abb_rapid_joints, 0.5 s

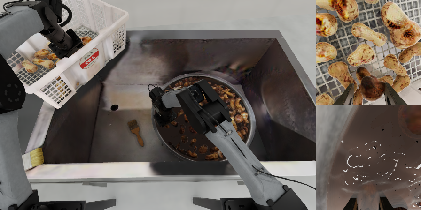R joints 32 175 116 -33 0 2, 388 -58 -277, -2 -2 -100, 50 -86 1, 27. L joints 1 141 125 -53 0 -40, 563 313 47, 35 1 -93, 61 -76 23, 45. Camera 56 -4 552, 47 -2 -88, -2 -100 1
T_ROB_R: MoveAbsJ [31.9,174.9,116.3,-33.1,0.4,1.9], vmax, fine, tool0;
T_ROB_R: g_MoveTo 26.9;
T_ROB_L: MoveAbsJ [1.0,141.1,124.9,-53.2,0.0,-39.7], vmax, fine, tool0;
T_ROB_L: g_MoveTo 45.1;

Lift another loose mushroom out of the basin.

T_ROB_R: MoveAbsJ [31.6,176.1,117.3,-32.9,0.0,1.8], vmax, fine, tool0;
T_ROB_R: g_MoveTo 16.2;
T_ROB_L: MoveAbsJ [0.7,131.6,123.9,-60.6,-0.1,-40.1], vmax, fine, tool0;
T_ROB_L: g_MoveTo 45.9;
